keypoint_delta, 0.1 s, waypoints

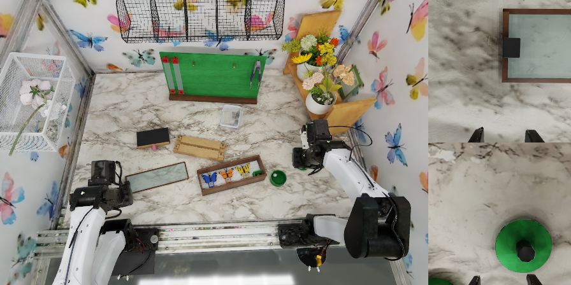R 317 844 354, 3 96 27, 100 -1 -6, 38. L -314 835 216, -7 97 25, 97 0 26, 33. Camera 901, 0 89 45, 100 0 0

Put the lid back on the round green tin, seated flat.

R514490502497493520506493518 L500500501505501499496501497
